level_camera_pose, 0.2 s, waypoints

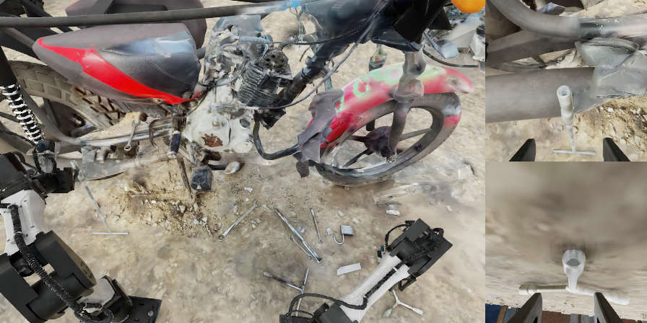R 599 1008 252, -2 83 -55, 99 7 7, 40. L -521 630 474, -9 58 81, 100 7 6, 53. Camera 1040, 2 76 65, 100 -3 0
R650752313498583445599507507040 L370658369491558581600507506053

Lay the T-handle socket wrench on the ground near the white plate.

R647751312494582443599512507041 L370657369491558581600507506052
